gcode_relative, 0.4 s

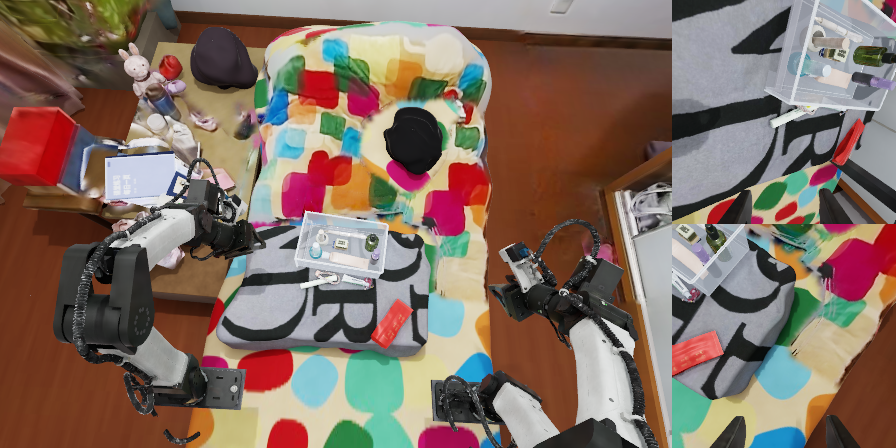R 239 -350 265, 49 29 -82, 50 -86 -1, 45. L 320 221 196, 10 -54 -84, 15 -82 55, 39. Camera 26 17 1016, 41 1 -91, 5 -100 1

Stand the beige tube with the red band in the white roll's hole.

T1 G91 G1 X0.0 Y0.0 Z0.0 A0.0 B0.0 C0.0 S45.7
T2 G91 G1 X-39.9 Y48.8 Z21.0 A12.0 B-16.4 C-17.9 S39.9
